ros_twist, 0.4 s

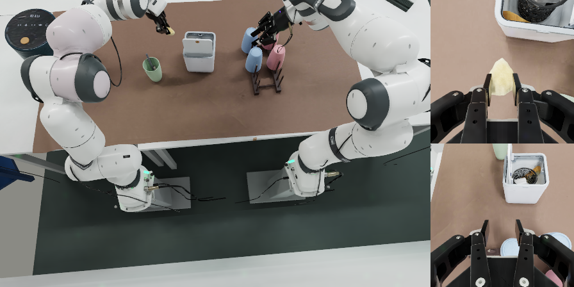R 472 -182 242, 0 70 -71, 100 -6 -7, 43. L 620 188 165, 7 -25 -97, -100 -2 -7, 28. Camera -221 28 1098, 29 -2 -96, -8 -100 -1

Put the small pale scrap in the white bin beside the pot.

right_twist: {linear: {x: -0.001, y: 0.000, z: 0.000}, angular: {x: 0.00, y: 0.00, z: 0.00}}
right_gripper: {position: 0.044}
left_twist: {linear: {x: -0.026, y: -0.075, z: 0.060}, angular: {x: 0.72, y: 0.00, z: 0.00}}
left_gripper: {position: 0.000}
